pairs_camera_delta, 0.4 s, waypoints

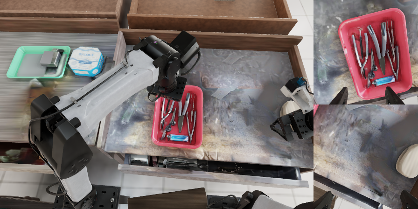R 385 49 574, -11 12 99, 93 -33 15, 94. L 40 -35 633, 13 25 96, 94 28 -20, 51. Camera 704, -3 -45 -90

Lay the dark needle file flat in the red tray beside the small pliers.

R: position x=+0 y=+0 z=+0 rotation rx=-0.3 ry=-0.2 rz=+0.0 grip=+1 | L: position x=-13 y=+47 z=-39 rotation rx=+9.0 ry=+3.1 rz=+2.2 grip=+43
